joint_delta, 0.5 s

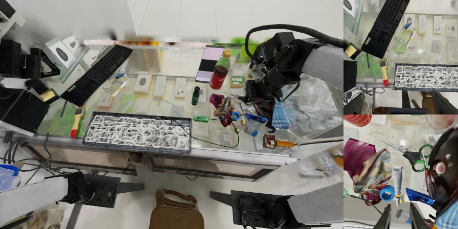R joints 7 104 81 -59 0 0, 365 -258 95, 15 3 -99, 13 -99 -1, 24. L joints 14 77 99 -85 5 12, 269 361 308, 47 3 -88, 2 -100 -2, 92. Camera 50 -9 555, 45 8 -89, 10 -99 -4

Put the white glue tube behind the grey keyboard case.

R504508484523505509499
